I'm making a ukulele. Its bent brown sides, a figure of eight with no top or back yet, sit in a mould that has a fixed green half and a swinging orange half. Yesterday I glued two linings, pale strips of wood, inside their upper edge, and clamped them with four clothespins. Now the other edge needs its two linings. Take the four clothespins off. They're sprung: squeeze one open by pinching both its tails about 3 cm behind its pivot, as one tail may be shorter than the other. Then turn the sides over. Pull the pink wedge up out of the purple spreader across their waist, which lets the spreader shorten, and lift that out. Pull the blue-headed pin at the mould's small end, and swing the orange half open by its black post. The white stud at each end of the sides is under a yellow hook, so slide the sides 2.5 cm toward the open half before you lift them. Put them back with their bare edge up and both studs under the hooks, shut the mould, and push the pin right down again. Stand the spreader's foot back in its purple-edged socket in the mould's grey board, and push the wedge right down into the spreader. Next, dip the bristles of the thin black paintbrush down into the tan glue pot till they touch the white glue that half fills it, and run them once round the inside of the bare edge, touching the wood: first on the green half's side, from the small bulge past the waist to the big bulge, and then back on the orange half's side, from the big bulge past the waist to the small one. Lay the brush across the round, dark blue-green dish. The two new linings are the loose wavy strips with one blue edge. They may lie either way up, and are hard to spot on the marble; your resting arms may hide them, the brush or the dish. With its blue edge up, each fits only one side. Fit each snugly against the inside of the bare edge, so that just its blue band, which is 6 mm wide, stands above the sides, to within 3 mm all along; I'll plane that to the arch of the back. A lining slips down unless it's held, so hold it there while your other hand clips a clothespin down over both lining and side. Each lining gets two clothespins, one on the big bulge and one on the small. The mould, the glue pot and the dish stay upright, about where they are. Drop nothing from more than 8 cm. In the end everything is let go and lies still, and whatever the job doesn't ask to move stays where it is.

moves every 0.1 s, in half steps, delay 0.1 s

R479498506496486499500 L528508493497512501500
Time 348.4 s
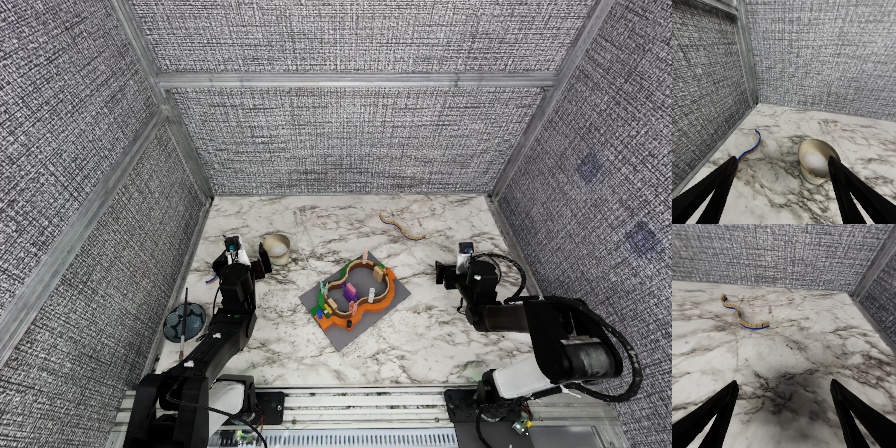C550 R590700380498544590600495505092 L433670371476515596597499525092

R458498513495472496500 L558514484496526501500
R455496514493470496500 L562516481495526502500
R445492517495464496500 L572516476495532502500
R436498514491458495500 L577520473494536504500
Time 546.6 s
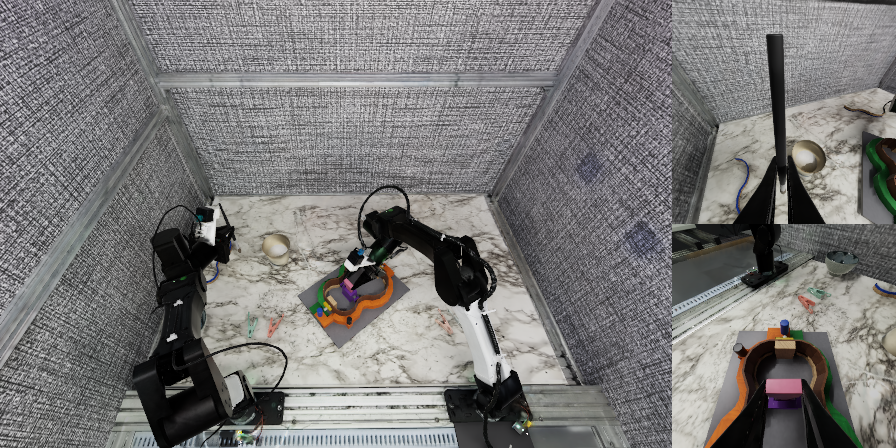C550 R509696356434553447436499577031 L426656379530524592595502469009

R506512506484500516500
R505514504485500512500
R503514503486500510500
R502510501489500507500
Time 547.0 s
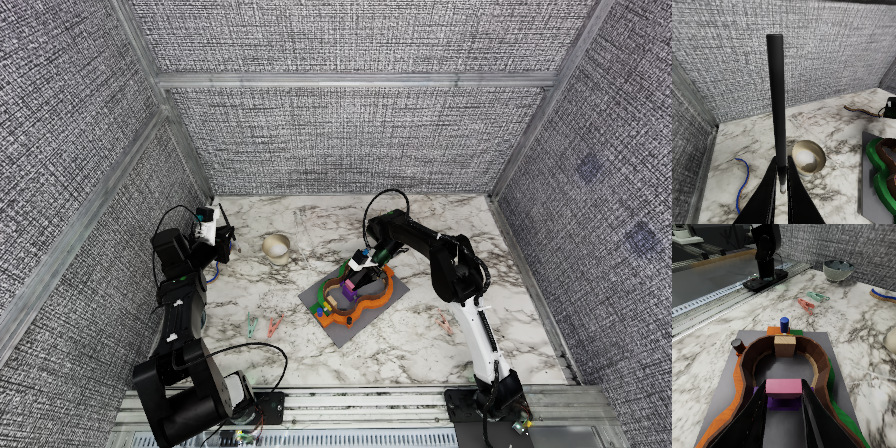C550 R510699357431545444436498577031 L426656379530524592595502469009

R500512500490500503500
R500516500492500499500
R500520500492502497500
R498520499492502497500
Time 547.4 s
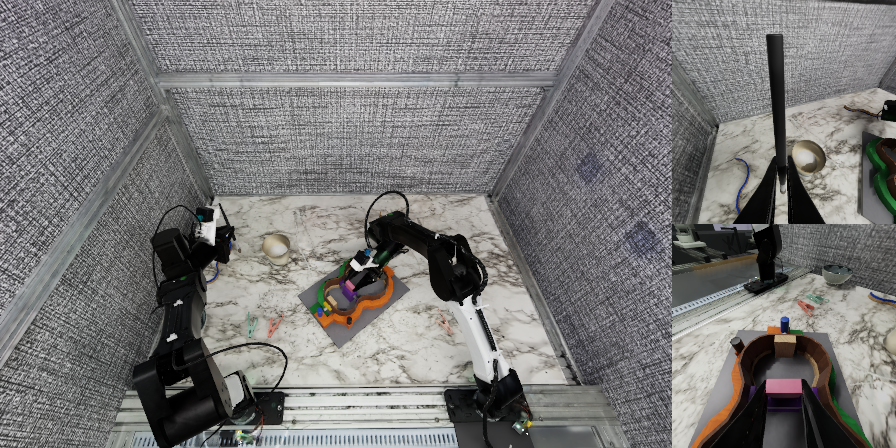C550 R510700357430543443436497577031 L426656379530524592595502469009

R498518499492502497500
R500514500492502497500
R500512500492502497500
R500512500492500497500
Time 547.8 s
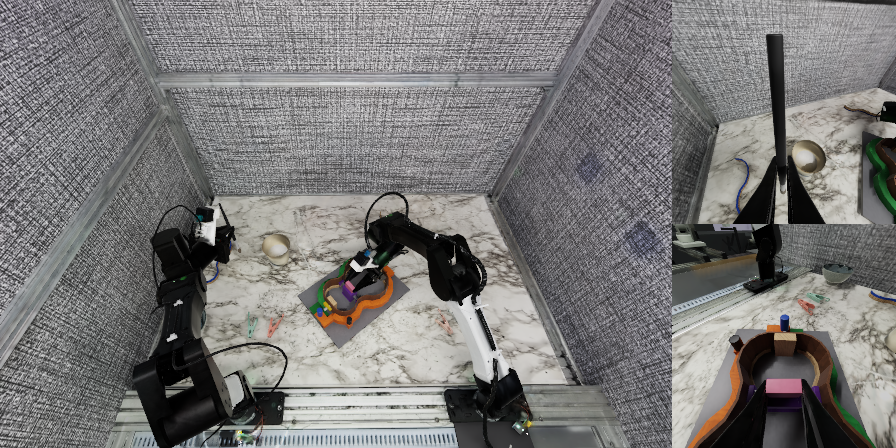C550 R510701357430543443436497577031 L426656379530524592595502469009

R498512499492500497500
R498510499494500498500
R500510500
R502510501
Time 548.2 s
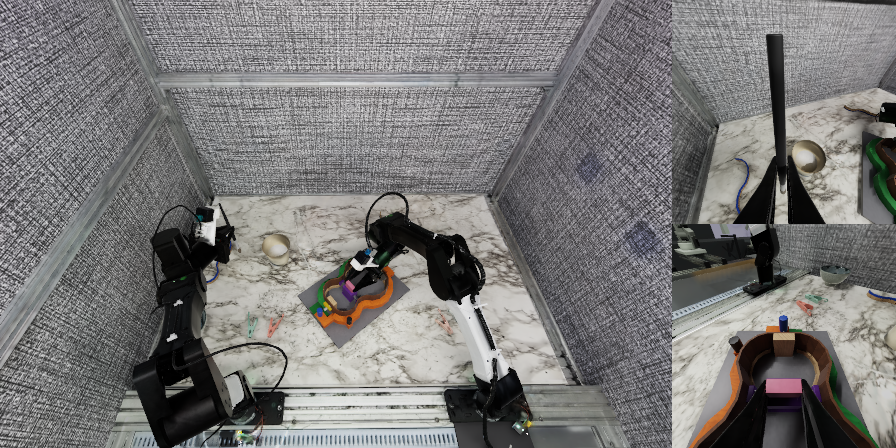C550 R510701358429541443437500578031 L426656379530524592595502469009

R503510499
R501510498
R501510498
R502510501
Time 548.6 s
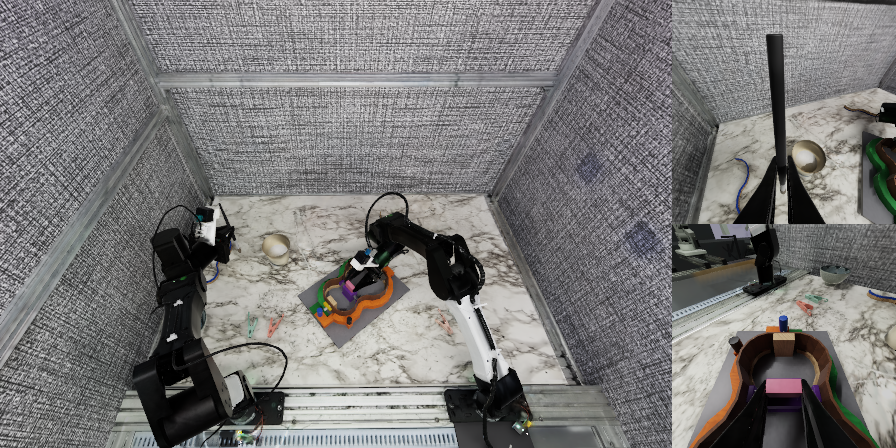C550 R510701358429541443437500578031 L426656379530524592595502469009

R502510501
R502508501
R503508499
R500508500
R500508500
R500508500
R500506500
R500508500
R500508500
R500508500
R500508500503500499514 L524500517
R500508500503500499513 L550502534
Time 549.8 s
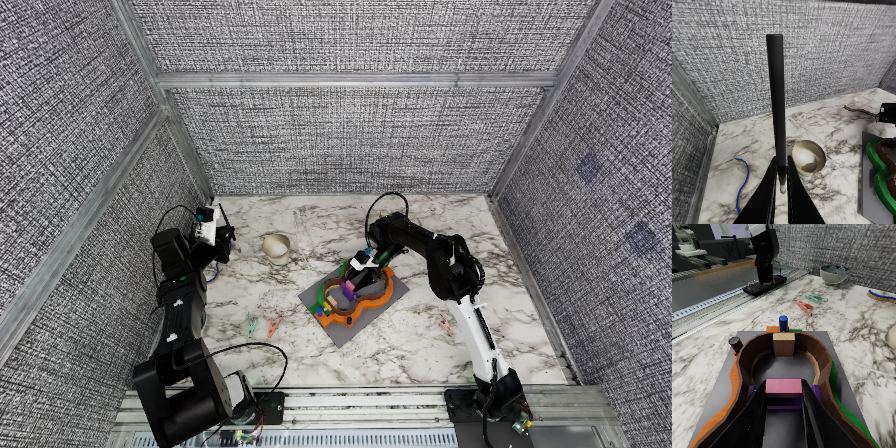C550 R510702358430542443437500578035 L426656379530524592595503469009

R500500500500500500508 L556500540
R504476506499510502500 L551502547501496498492
R509450511499520504500 L546500552501492496492
R513440513499524504500 L540498550503492497492
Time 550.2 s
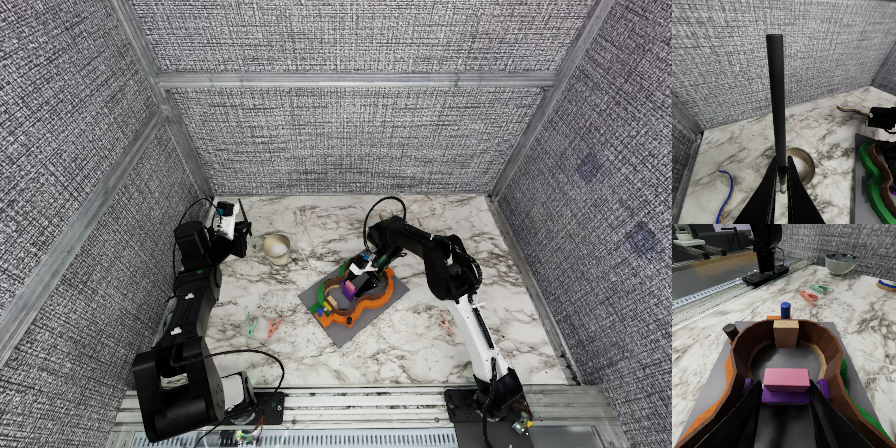C550 R511707357429543444438500578044 L438657385533525591594503465009

R531424521500528500506 L548496552503492497492
R552410533501532498506 L547496554505492498492
R561404538501532498500 L546494552505492498492
R575406541501534496500 L522496535505492498492
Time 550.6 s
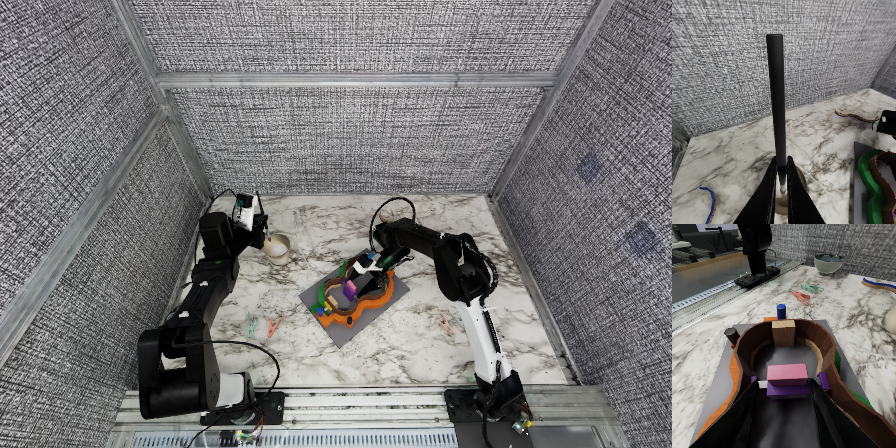C550 R515703359425545452447501585049 L449658393535525590593502464009

R583412541503536497500 L497494520503490499492
R580424532503534497500 L488494511503492499492
R580430532506534496500 L490512509503494499492
R582434532508534496500 L491534508
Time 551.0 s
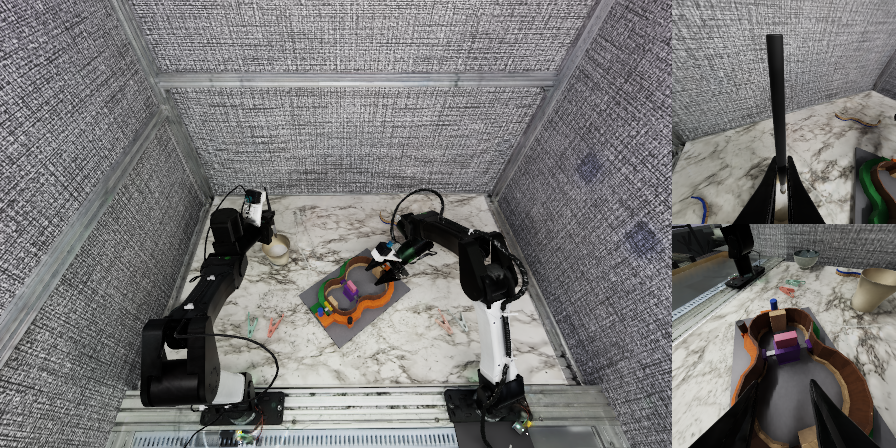C550 R529696365420549465462504592049 L451657394533524591594503466009

R581438530508534496500 L494554506
R583444529510534497500 L493574502
R586450527510536497500 L494578500
R581452523510534497500 L494566500
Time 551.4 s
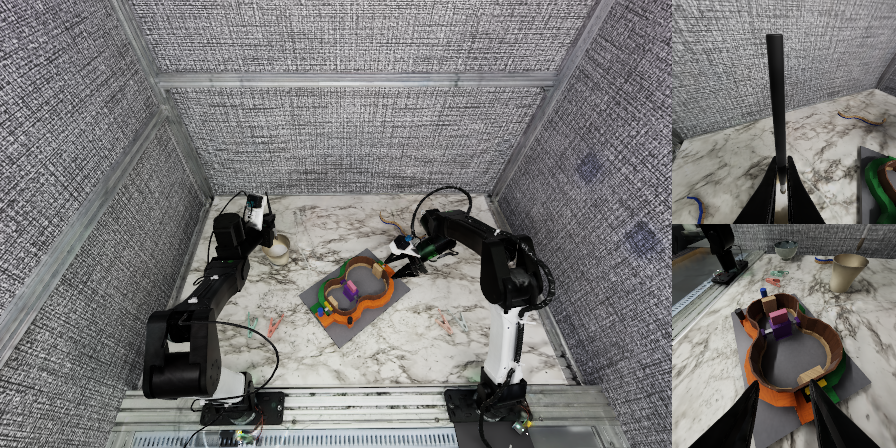C550 R543694368418554479478505597049 L451665395532525591594503466009

R581462523510534495500 L494556500
R581470522510534495500 L494548500
R576476520510534497500 L494544500
R549470517509524499500 L496544501
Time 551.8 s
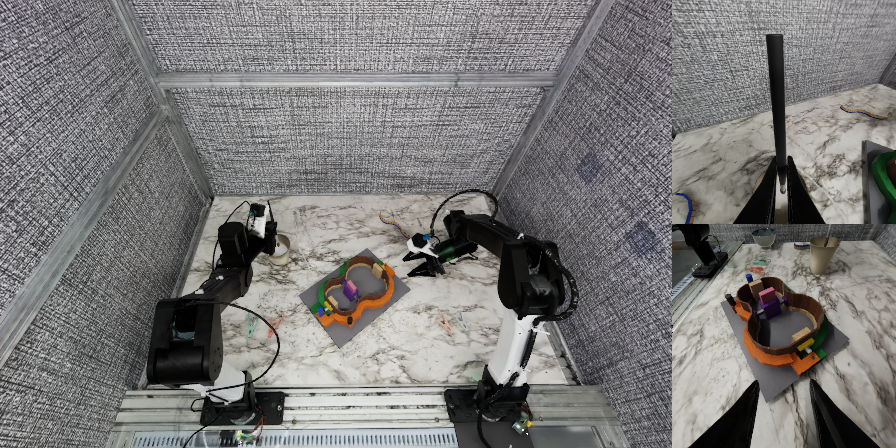C550 R556696371419558493495505600049 L451672395532525591594503466009

R523462514512514502500 L494546498
R504456512511506504500 L495550496
R500456506511504506500 L493552496
R501454504511504506500 L495538496
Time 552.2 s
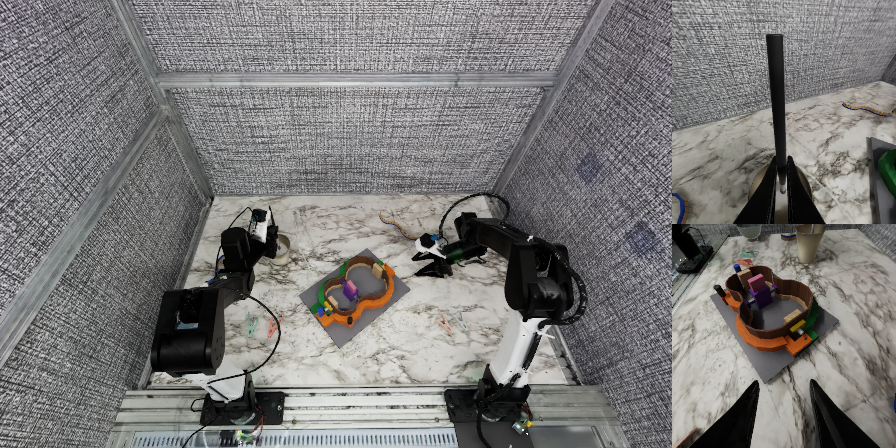C550 R560697372420560497500505600049 L451678396532524591594503466009

R499454504511504506500 L495524496
R497458503509504505500 L496522492
R496472501504502506500 L494524492
R496488501500502506500 L494494492
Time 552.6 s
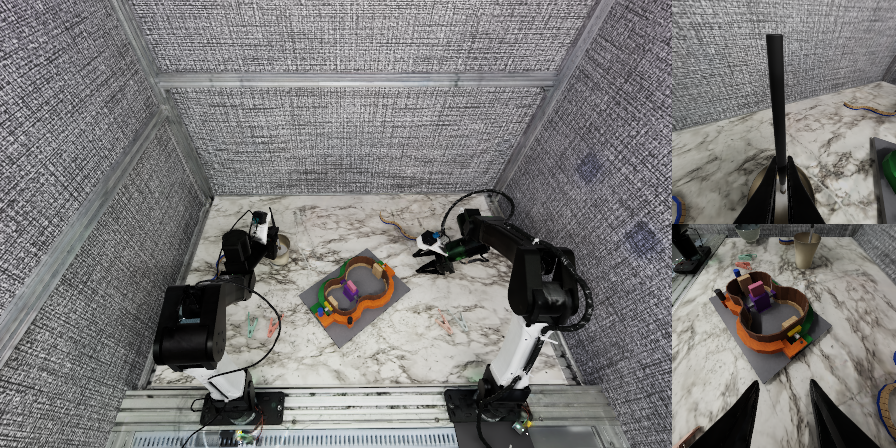C550 R560691372420560501501499600049 L450678396532522592594504466009

L496462492
L496454492
L497426497
L496408499
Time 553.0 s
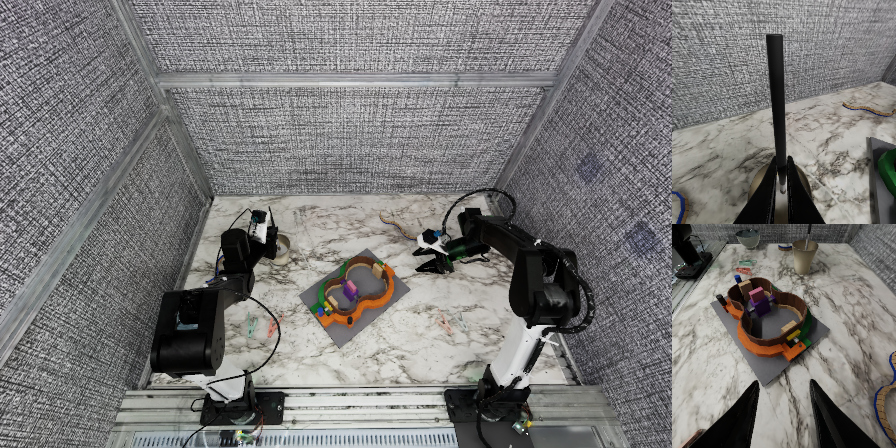C550 R559690372418558501501500600049 L450673395532523592594503466009

R502504501 L496418499
R502504501 L507420492496500501492
R502504501 L515430486491504501492
R502504501 L543458474487512508492
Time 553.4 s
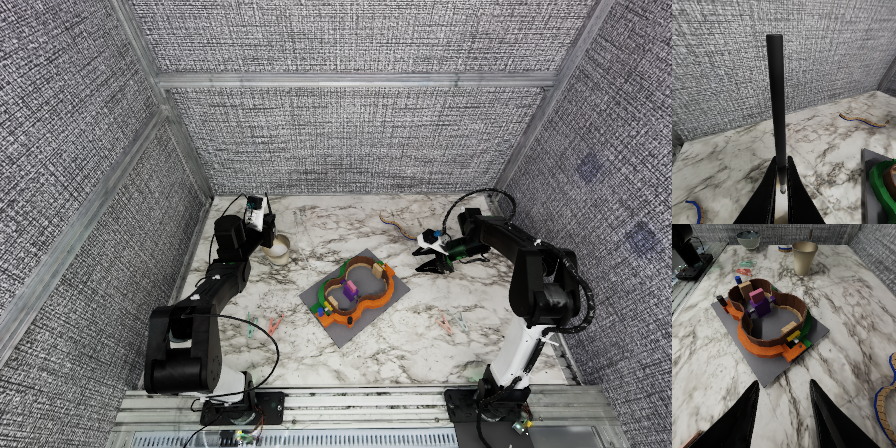C550 R559690372418558501501500600049 L450660396532522592594504467009

R502504501 L565482465485520512492
R502504501 L579508460483526518492
R502504501 L581520456483526519492
R502504501 L577514455487528521492
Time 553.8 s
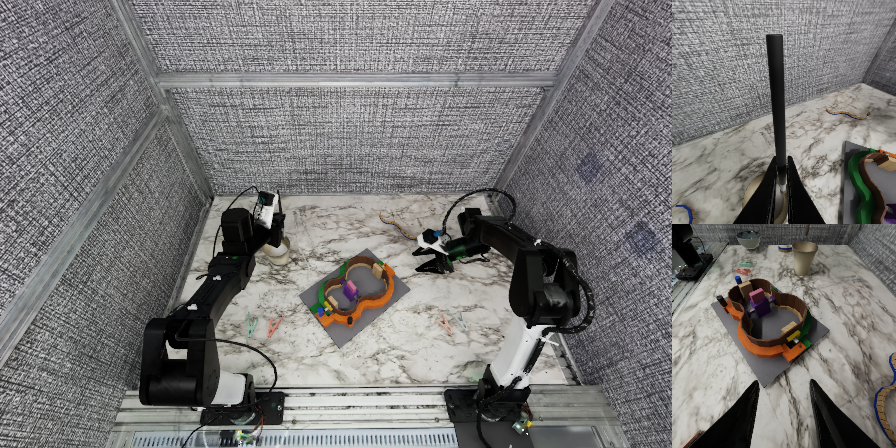C550 R559690372418558501501500600049 L462661392541532586589505456009

R502504501 L573502455491526520492
R502504501 L571496454493528521492
L571494453494528523492
L567496453495528521492
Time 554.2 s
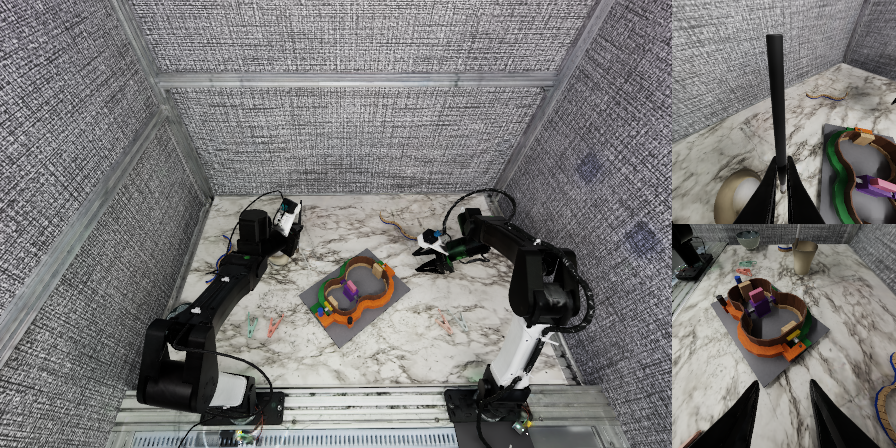C550 R559691372418558501501500600049 L475664386550541576581510442009

L566498449495528521492
L565500446494528523492
L560496449495526521492
L559496444497528522492
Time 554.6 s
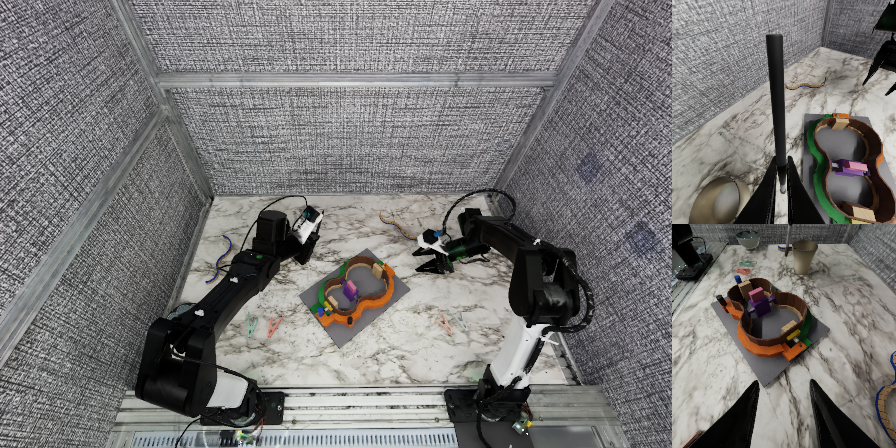C550 R559691372418558501502500600049 L487666379557550566569514430009

L557500444497530522492
L552502446495528520492
L553502444495530520492
L550504445497528520492
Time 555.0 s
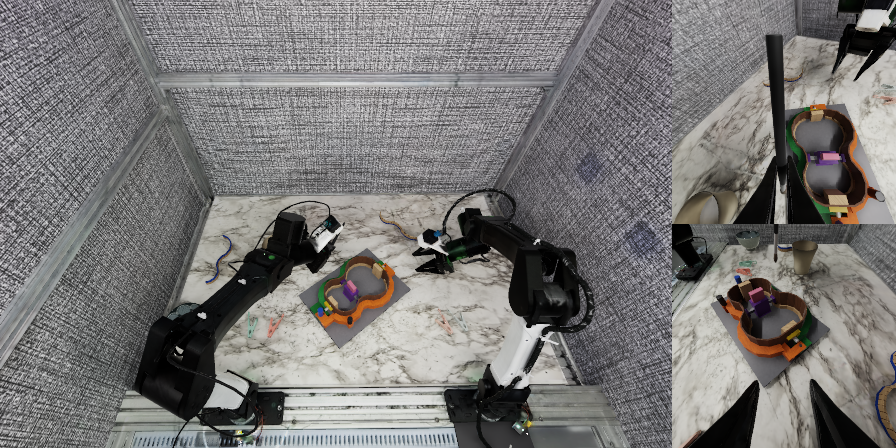C550 R559691372418558501502500600049 L497667371561556556557518420009

L547506449495528521492
L529508464496520518492
L521508471495516515492
L516510472495514513492
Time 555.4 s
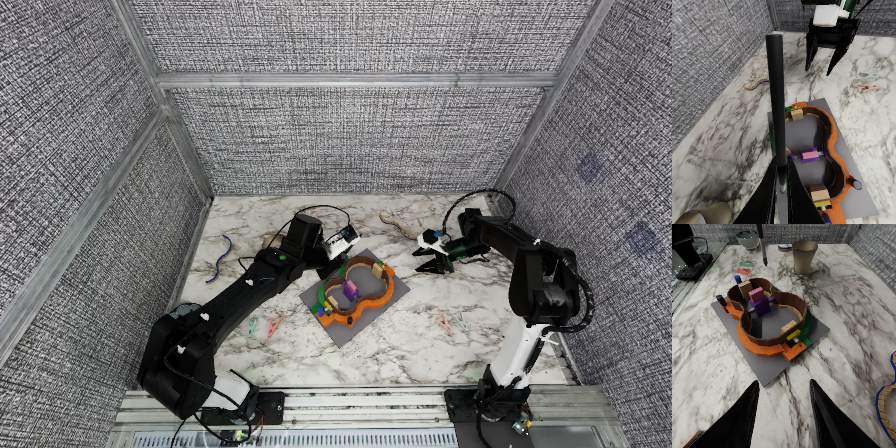C550 R559691372418558501502501600049 L504667365563561548545521413009

L521508471496514511492
L520504473499514510492
L514502477499512510492
L513498481499510508492
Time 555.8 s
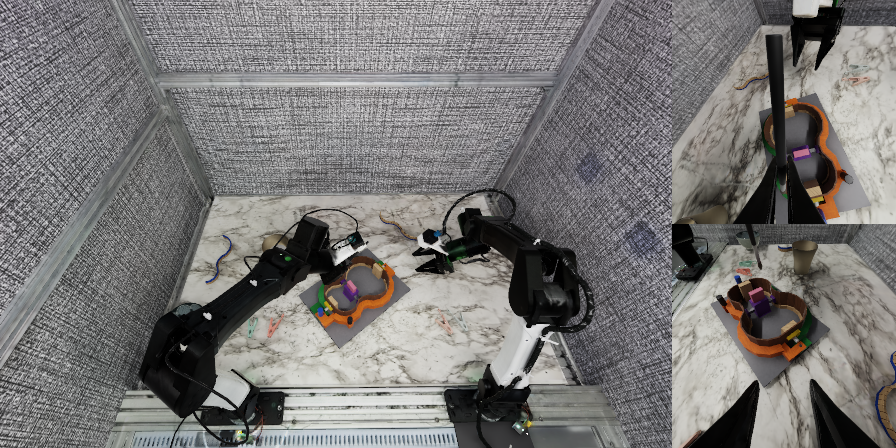C550 R559691372418558501502501600049 L507669361563564543538522410009

L512498483497510508492
L512498483497510508492
L512500483497510508492
L507500486498508506492
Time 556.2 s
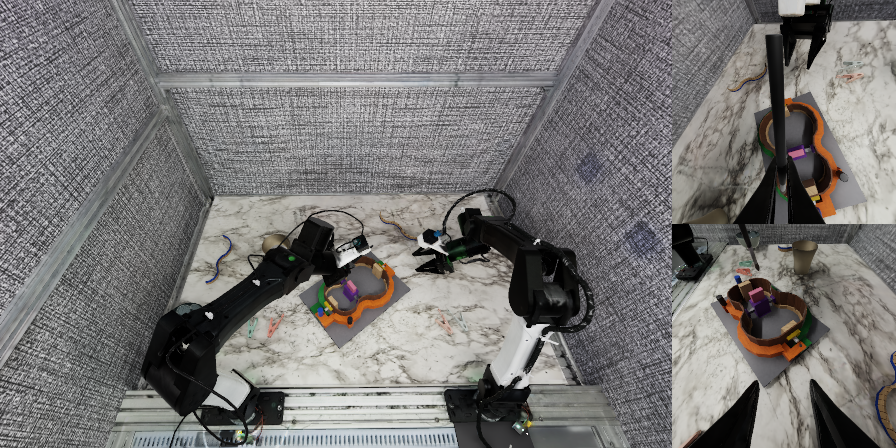C550 R559691372418558501502501600049 L510669360563566540534522409009

L503498491498506506492
L500496494
L499496496
L500496494
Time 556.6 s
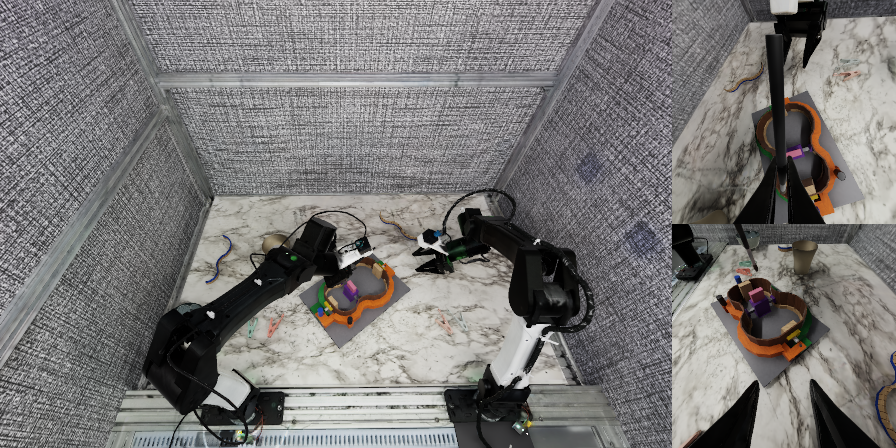C550 R559691372418558501502500600049 L510669359563567539533522408009

L500496494
L501496496
hold
hold
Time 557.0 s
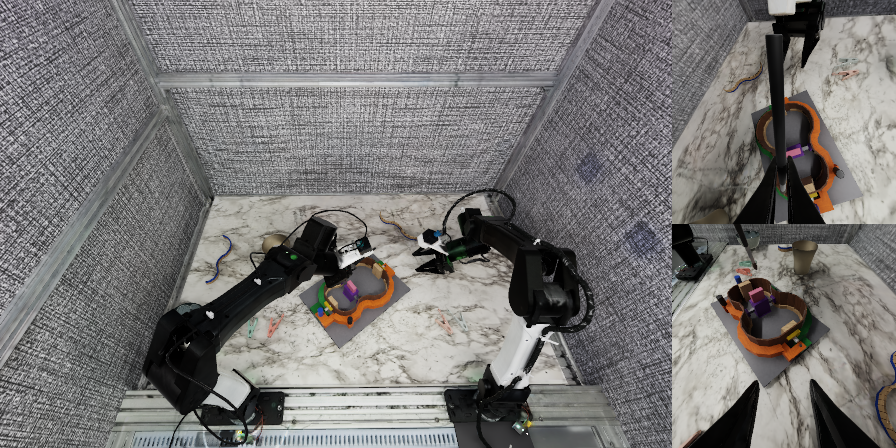C550 R559691372418558501501500600049 L510669359563568538532523408009

hold
hold
hold
hold
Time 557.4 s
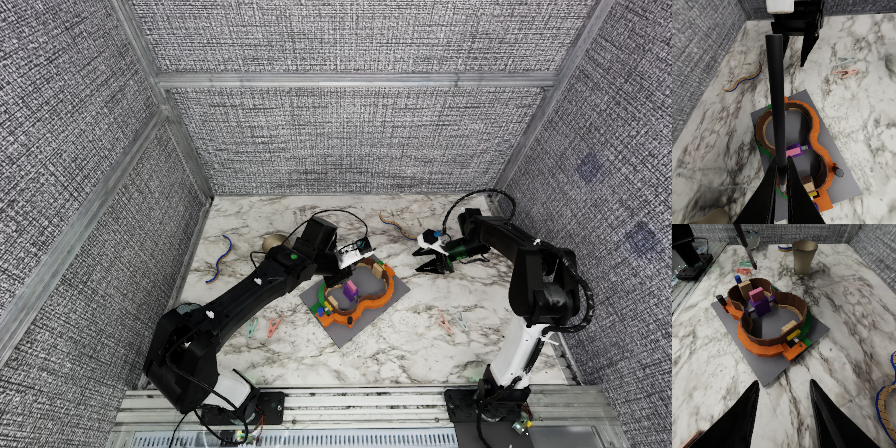C550 R559691372418558501501501600049 L510669358563568538531522408009

L501528498
L499558496
L498572495
L495572496
L499536504
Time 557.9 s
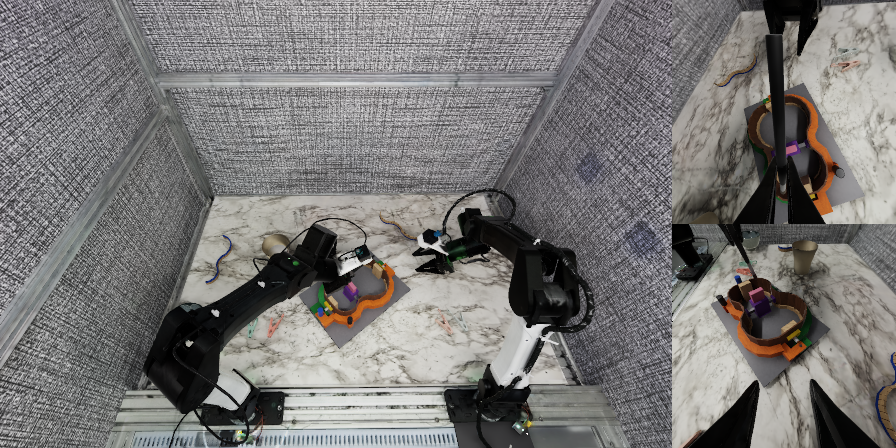C550 R559691372418558501501501600049 L509678357561570536531520407009

L502512507506500494492
L490502505506500496492
L477504500
L474506502
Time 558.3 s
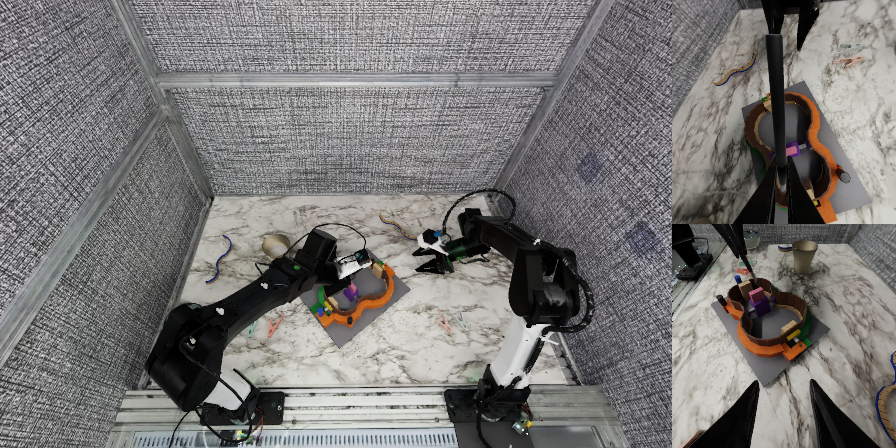C550 R559691372418558501501501600049 L509680357562569537530522407009

L473500510
L483496518
L490496522
L498498531
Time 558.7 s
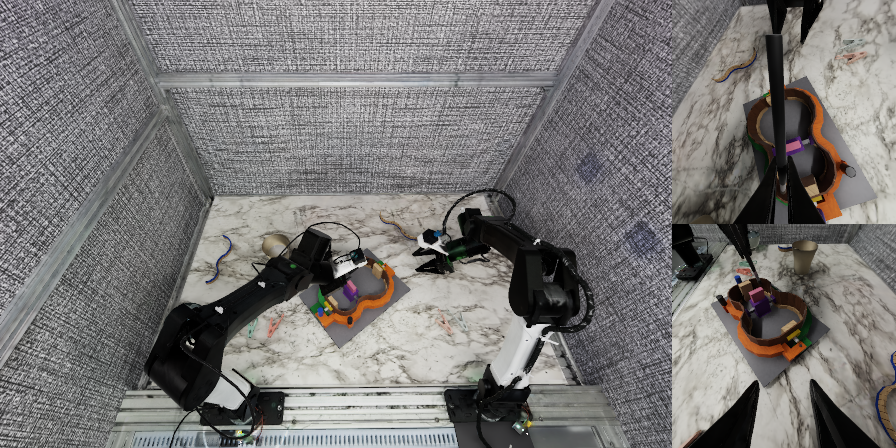C550 R559691372418558501501501600049 L507681359563569536530521407009

L503498539
L511498536
L515494535
L519492532
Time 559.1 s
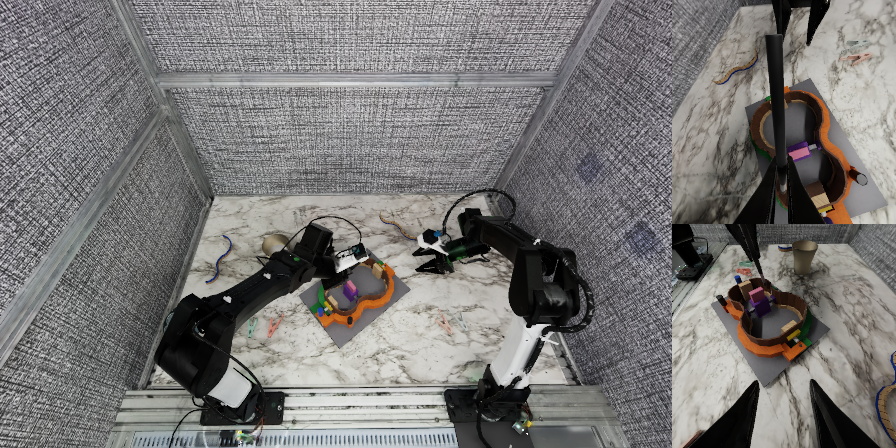C550 R559691372418558501501501600049 L509681363563569535530521407009

L522492529
L528490522505498498492
L529490521507496498492
L531488519507496498492
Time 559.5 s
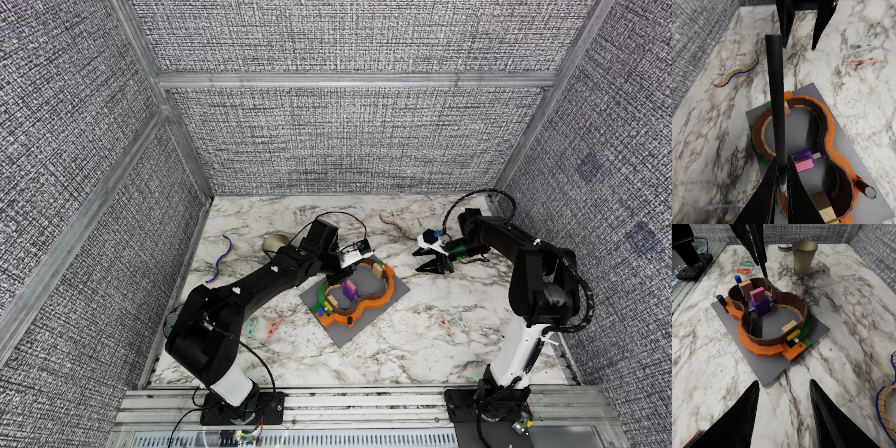C550 R559691372418558501501500600049 L512682365563570534529520406009

L535486521508496496492
L533488528506494496492
L529488533506494496492
L526490541506494496492
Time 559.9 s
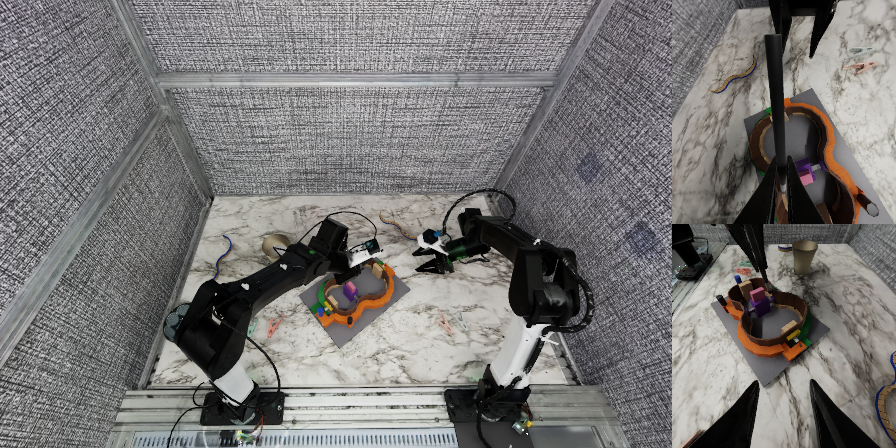C550 R559691372418558501501500600049 L518682367563570534529520406009

L521490543506494496492
L517492544508494496492
L513492547508496496492
L509490548507496498492
